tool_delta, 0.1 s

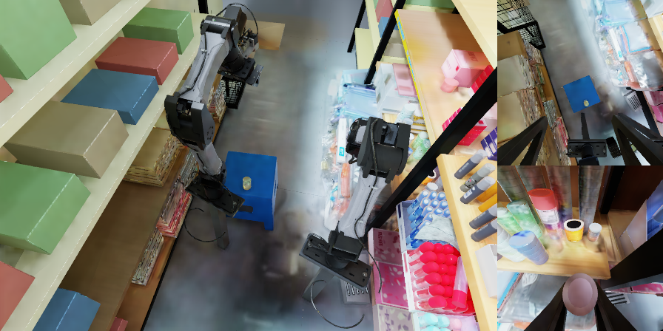R 518 789 593, 85 50 -15, -14 -6 -99, 34. L -13 537 781, 27 87 42, 86 -2 -52, 92. Camera 1321, 0 79 61, 100 0 0

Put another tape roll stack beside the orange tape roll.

R508508527492500502466
